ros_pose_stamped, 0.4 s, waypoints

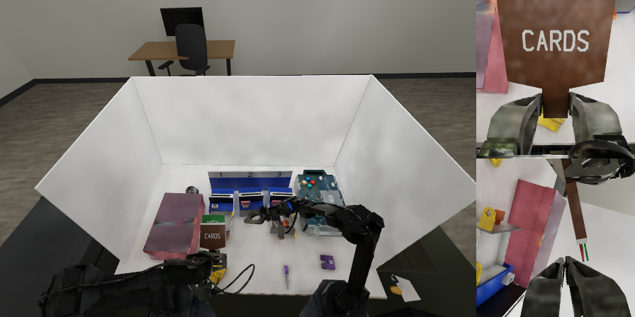R 275 36 215, -23 93 -29, -29 22 93, 0. L 155 173 169, 53 -4 -85, 0 -100 5, 30. Camera -123 36 1010, 69 4 -72, 3 -100 -3
right_pose: {position: {x: 0.2750, y: 0.0355, z: 0.2155}, orientation: {x: 0.186, y: -0.782, z: -0.595, w: 0.004}}
right_gripper: {position: 0.0000}
left_pose: {position: {x: 0.1552, y: 0.1729, z: 0.1687}, orientation: {x: 0.961, y: 0.010, z: 0.275, w: 0.026}}
left_gripper: {position: 0.0296}

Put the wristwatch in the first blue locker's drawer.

right_pose: {position: {x: 0.3056, y: -0.0176, z: 0.2191}, orientation: {x: -0.102, y: -0.820, z: -0.561, w: -0.046}}
left_pose: {position: {x: 0.1795, y: 0.2131, z: 0.1779}, orientation: {x: 0.950, y: 0.223, z: 0.218, w: 0.002}}
left_gripper: {position: 0.0155}
